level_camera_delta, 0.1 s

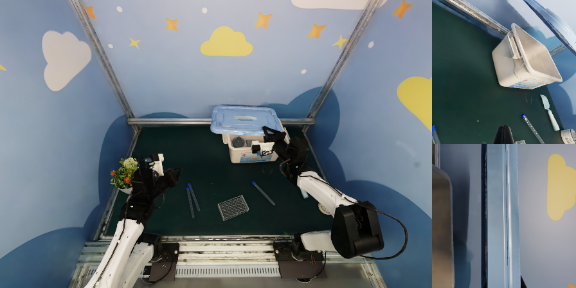R 224 573 554, -43 -1 90, -1 -100 -2, 15. L -151 645 389, 52 32 79, 70 -69 -18, 0. Camera 884, 0 77 64, 100 0 0

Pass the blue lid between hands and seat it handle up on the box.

R529515521518485496485 L533505571525525517500
